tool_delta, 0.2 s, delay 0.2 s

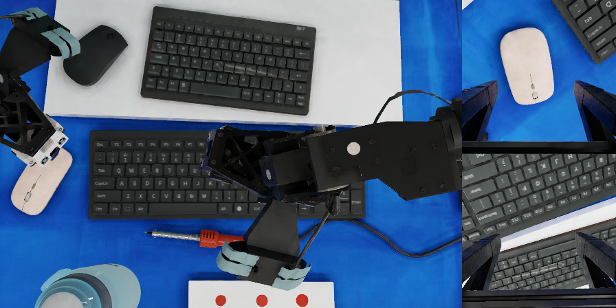R 53 603 103, -24 96 12, -94 -26 22, 62. L -233 656 152, 14 98 -14, 79 -20 -59, 61. Camera 764, 5 98 20, 100 -5 0

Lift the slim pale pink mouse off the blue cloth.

R515516516516487479500 L503499514516480484500
